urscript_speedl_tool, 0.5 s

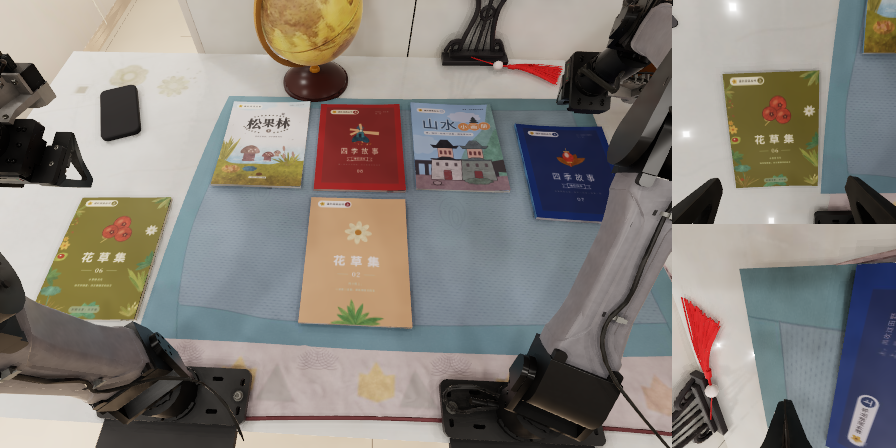R 437 497 576, 6 88 47, -10 48 -87, 0. L -387 369 298, 2 97 24, 100 -1 -5, 92. Camera 545, -2 86 51, 100 2 0

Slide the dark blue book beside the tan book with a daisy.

speedl(in_tool([-0.001, 0.016, 0.029, -0.03, -0.01, -0.01]), a=5) # right
rq_move(255) # right
speedl(in_tool([0.000, 0.000, 0.000, 0.00, 0.00, 0.00]), a=5) # left
rq_move(0) # left
